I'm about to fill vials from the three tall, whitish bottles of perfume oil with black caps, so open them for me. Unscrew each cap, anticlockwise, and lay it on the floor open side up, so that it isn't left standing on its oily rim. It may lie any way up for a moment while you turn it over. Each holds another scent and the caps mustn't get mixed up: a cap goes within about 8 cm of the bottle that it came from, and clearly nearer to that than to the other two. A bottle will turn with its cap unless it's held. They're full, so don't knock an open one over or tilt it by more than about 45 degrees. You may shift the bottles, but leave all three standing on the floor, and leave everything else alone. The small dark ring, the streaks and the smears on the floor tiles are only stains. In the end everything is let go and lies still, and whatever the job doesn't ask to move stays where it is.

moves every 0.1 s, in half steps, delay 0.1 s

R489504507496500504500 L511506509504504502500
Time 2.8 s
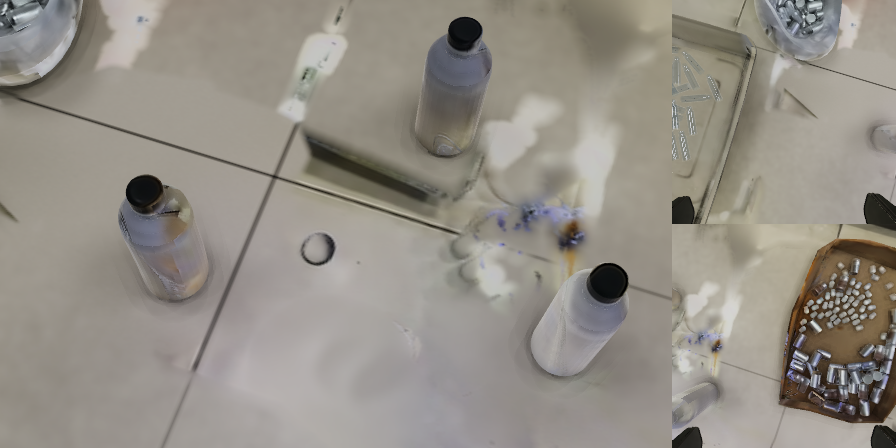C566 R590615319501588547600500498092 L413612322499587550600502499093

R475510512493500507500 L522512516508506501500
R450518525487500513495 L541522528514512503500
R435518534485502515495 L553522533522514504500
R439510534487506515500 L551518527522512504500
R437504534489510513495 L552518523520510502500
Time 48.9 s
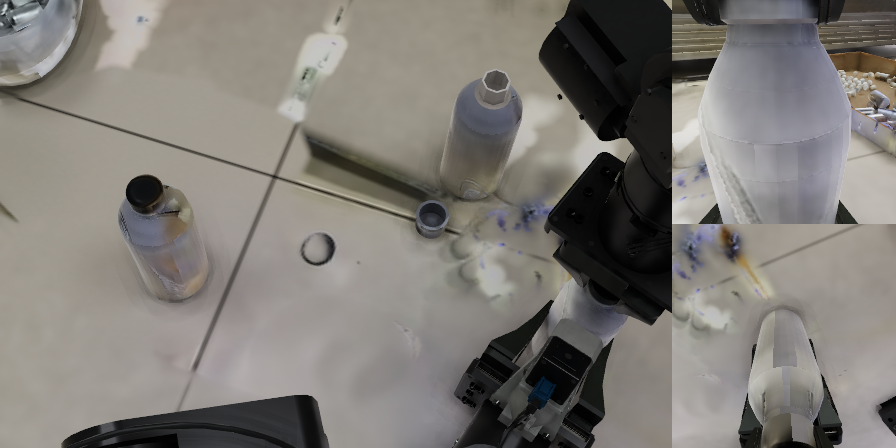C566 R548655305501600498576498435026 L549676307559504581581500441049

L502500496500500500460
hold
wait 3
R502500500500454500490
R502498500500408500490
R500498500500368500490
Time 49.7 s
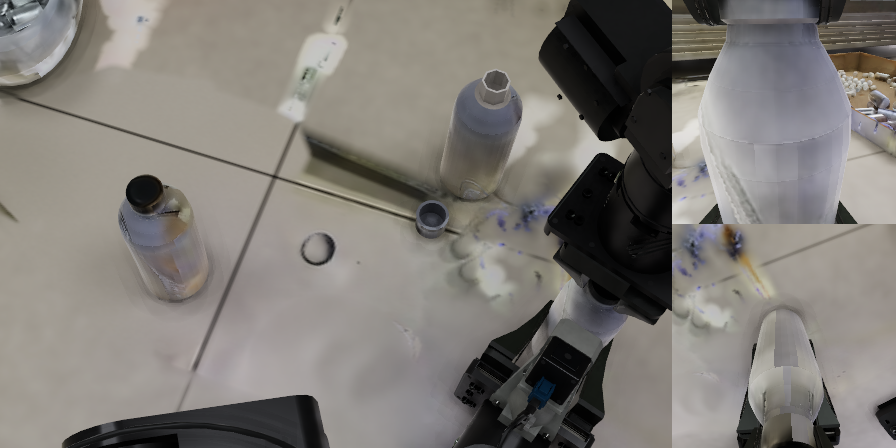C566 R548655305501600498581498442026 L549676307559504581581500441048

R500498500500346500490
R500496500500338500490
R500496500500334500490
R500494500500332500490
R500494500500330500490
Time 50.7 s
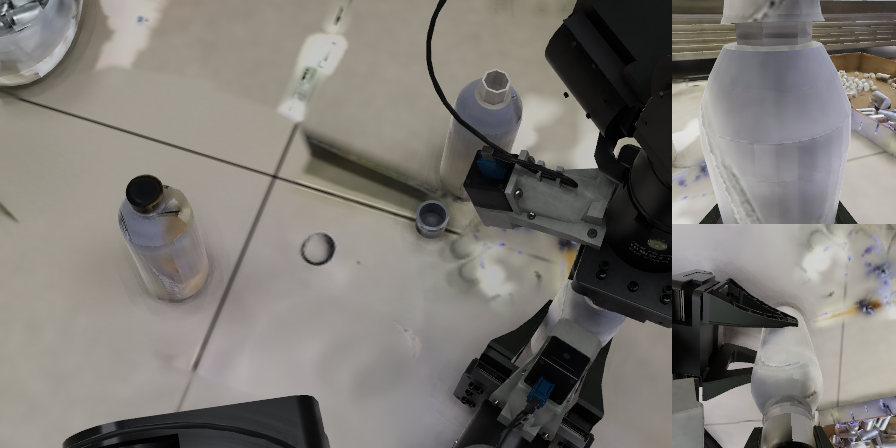C566 R548653305502600501537498593026 L549676307559504581581500441048

R494458503496480502490
R492472503496488502490
R491486509498494502490
R491496509
R493496507
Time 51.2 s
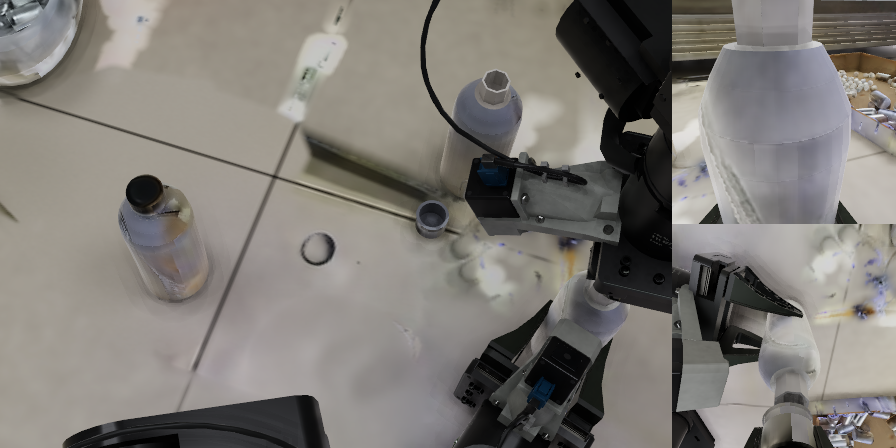C566 R548648305502600501526499597026 L549676307559504581581500441048

R493496507
R491496507
R493498507
R494498503
hold
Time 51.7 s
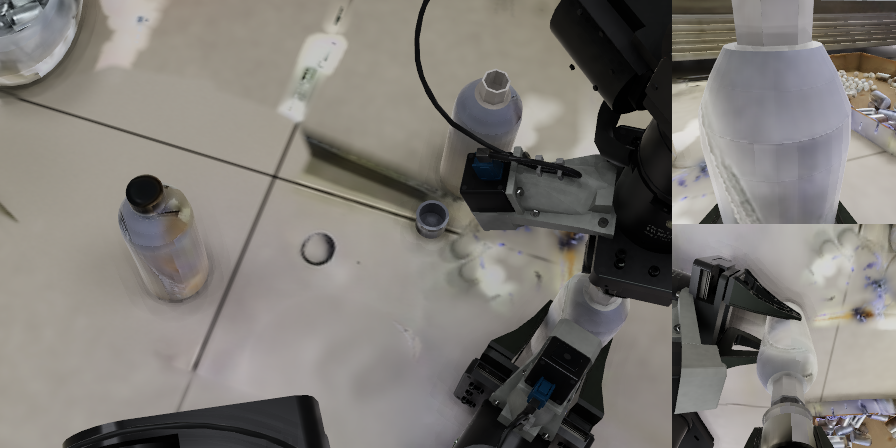C566 R548647306501600500525500597026 L549676307559504581581500441048

hold
hold
hold
hold
L500500500500500500514
L500500500500500500506
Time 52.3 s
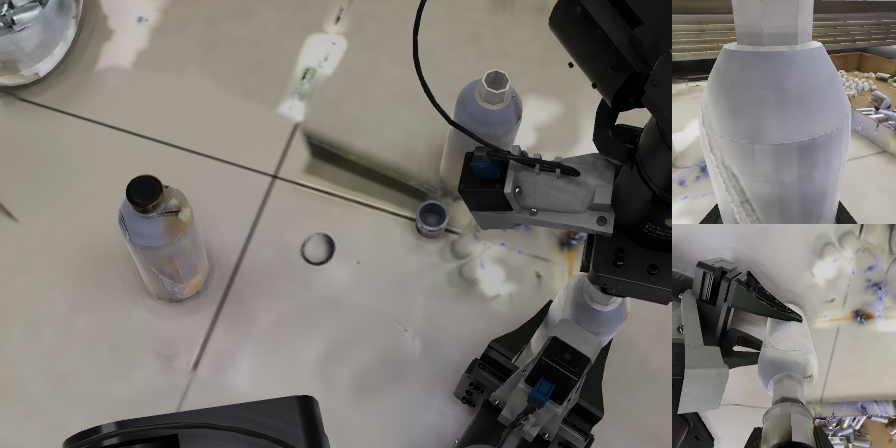C566 R547647306501600499525500597026 L549676307559504581581500441049

hold
L500494500
L500494500
L500494500
L500494500
L500496500500500498514
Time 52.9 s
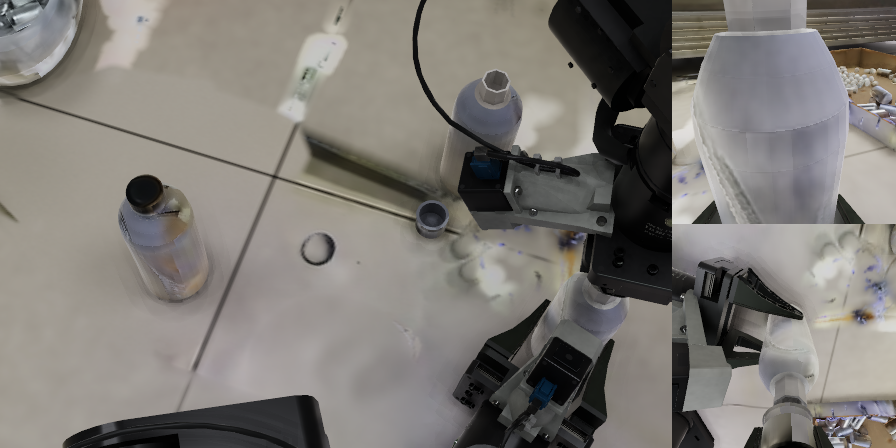C566 R547647306501600499525500597026 L549677307559505581581501441054

R500500500500500502490 L500496500500500498514
R498500498503504510490 L495492492500500500517
R498500496505508516490 L491486487500500500511
R497498492508514525490 L477470466498500500511
R499498486511518531490 L465450449498500498506
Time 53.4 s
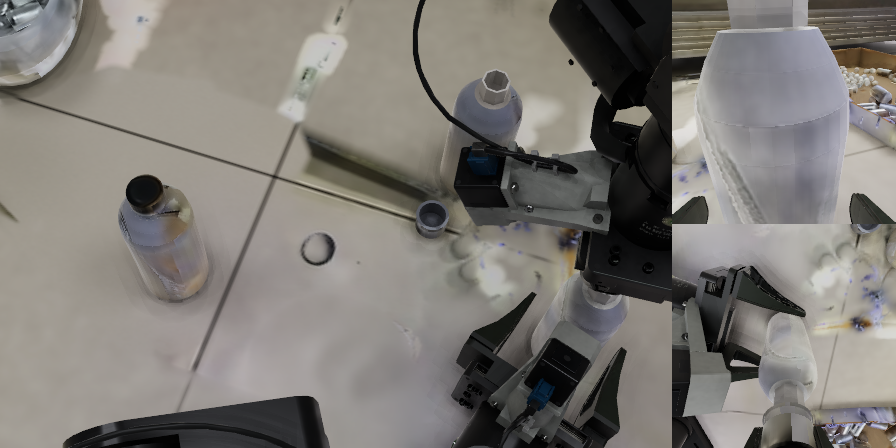C566 R546647306496600501525500597026 L548678306559506581581502441079

R499496486511520535490 L459420444495502490506
R495498484510520537490 L453406450491502485500
R497502486503516530490 L459424468491500485500
R493502487503516532490 L462430479484502477500
R489502493507518535490 L460438486477506474500
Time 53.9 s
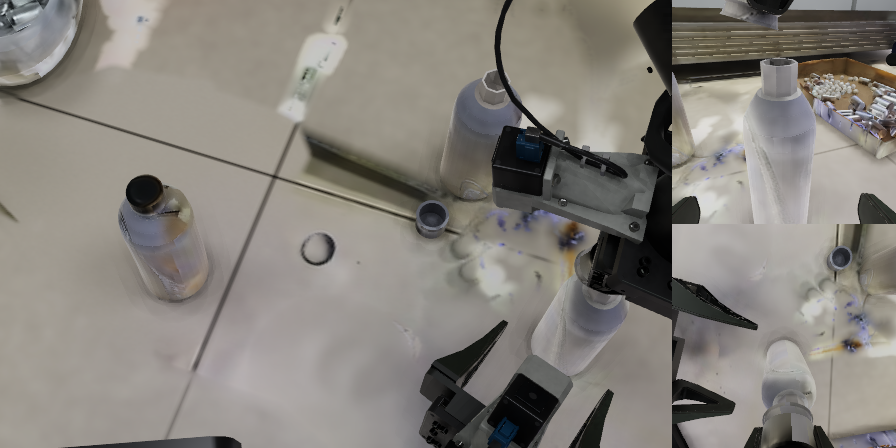C566 R544645306476596512534497594026 L541667296562507578579497438086

R489500493510520539490 L463434491471510465500
R489496493510520541490 L472428499466514457500
R487496493510518543490 L480438502464518457500
R485496495510516543490 L479446508462518457500
R485496495510514543490 L481452508460518460500
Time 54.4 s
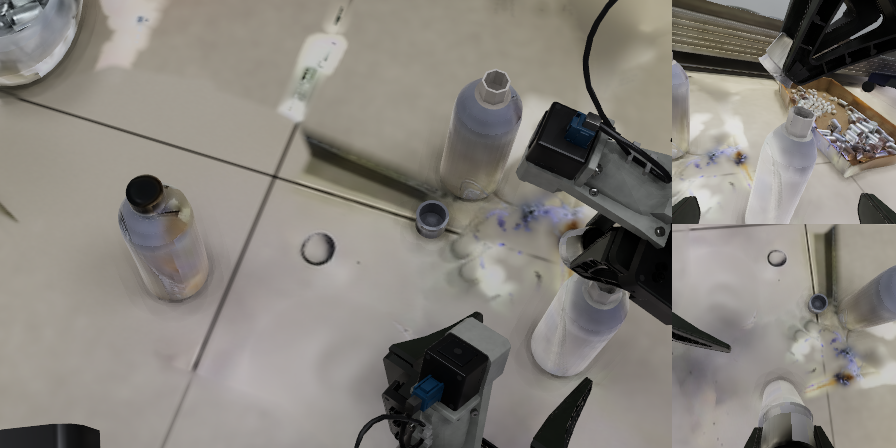C566 R541643308455585528544494589026 L535656296567507574572470437086

R486494497510512543490 L482454506460518460500
R486494497510510543490 L482454504460518458500
R486494499510510545490 L482456504458518460500
R486494497508508545490 L480460504458516462500
R487494495508506543490 L480458504458516462500
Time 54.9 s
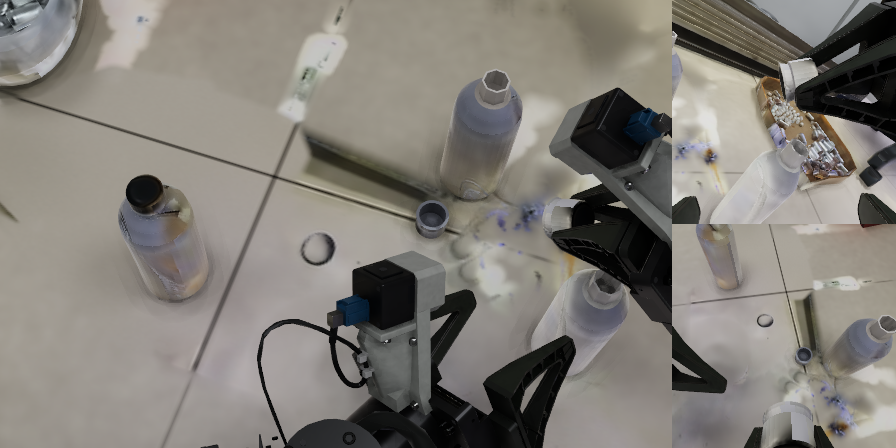C566 R538639312436563544551493586026 L531649299575508566556440443086

R487494495508502543490 L478458504456516462495
R487494495508500543490 L478462502456516462495
R487498491506496544490 L478460502456516462500
R489500485504494542490 L478464500456516464500
R490504481500492540490 L476466500455516466500
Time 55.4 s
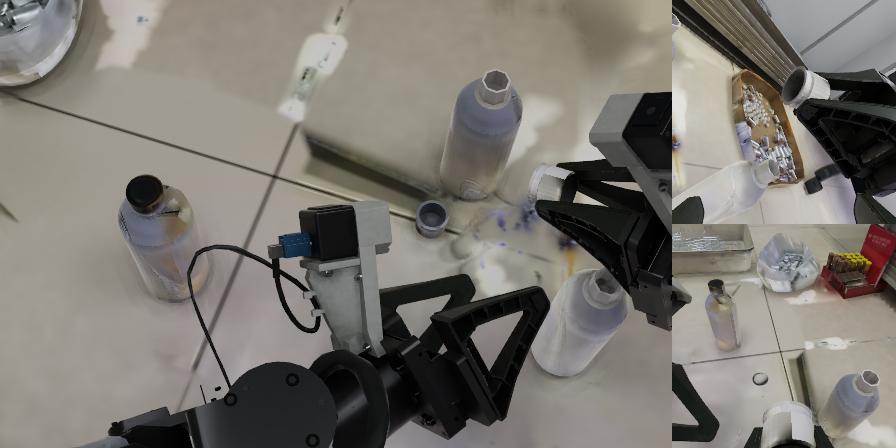C566 R534634315422534552553492585026 L528642301580506559536416459082

R490504479499490536490 L476464500455514466500
R492508477495490533490 L476466500457514466500
R494512474493490529490 L478468498459512470500
R498518478490492523490 L480478498466512475500
R500522482488494517490 L484480496472510479500
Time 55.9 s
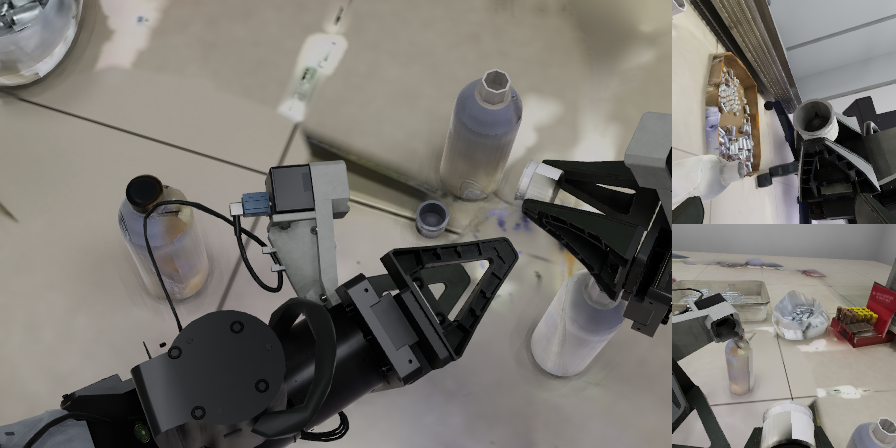C566 R531629313413510548547493588026 L524635303584504553516403482082

R500524484487496515490 L484482496474508482500
R503522486489496513490 L482482496476508484500
R503522488489498511490 L482482498481506486500
R503524488489498509490 L484484500483504488500
R503522488491498509490 L484490498483504490500
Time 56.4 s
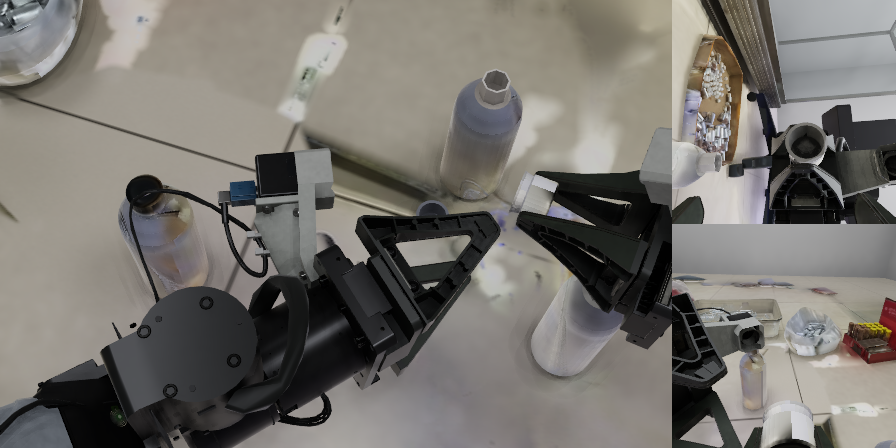C566 R530629310410502543543496590026 L523632304586502550505400496082

R503524492491500507490 L486492497487504493500
R503526494488500503490 L488492497491502495500
R506524495488502503490 L489494495
R506522495490502501490 L490496497
R506522495492502501490 L490494497
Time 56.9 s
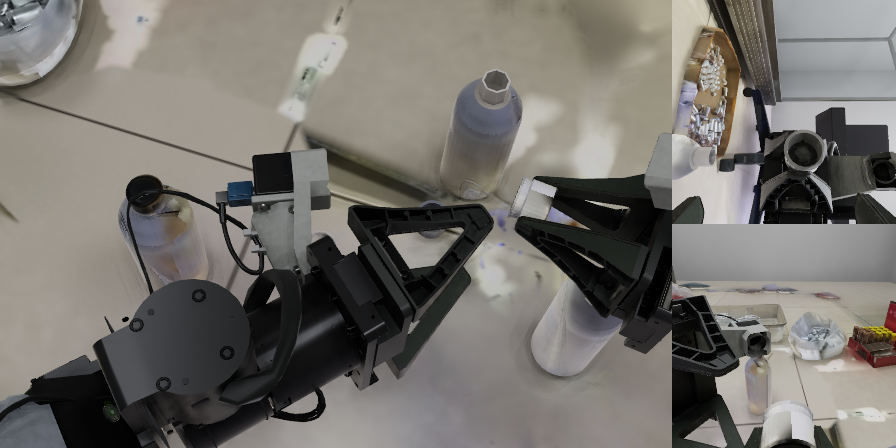C566 R530629310409500542542498591026 L522632304587502549501400502082

R506522495492504501490 L490494497
R506516497494502501490 L490494497
R506506499 L494500499
R504500500 L496502500
L498504500
